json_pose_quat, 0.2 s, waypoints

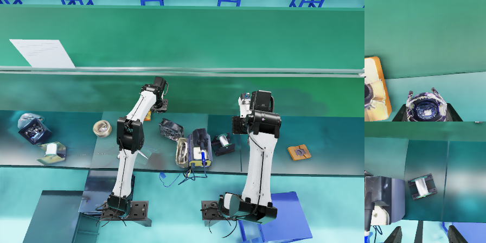R 271 -269 307, 48 1 -88, 1 -100 -1, 51. L 530 93 63, 27 -2 -96, -10 -99 -1, 40. Camera -130 -38 976, 53 0 -85, 0 -100 0
{"right": {"position": [0.271, -0.269, 0.307], "rotation": [0.004, -0.969, -0.003, -0.249], "gripper": 0.051}, "left": {"position": [0.530, 0.093, 0.063], "rotation": [0.003, 0.989, -0.051, 0.138], "gripper": 0.040}}

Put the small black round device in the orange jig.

{"right": {"rotation": [0.002, -0.969, -0.001, -0.247], "gripper": 0.050}, "left": {"position": [0.536, 0.143, 0.059], "rotation": [0.009, 0.990, -0.073, 0.119], "gripper": 0.029}}
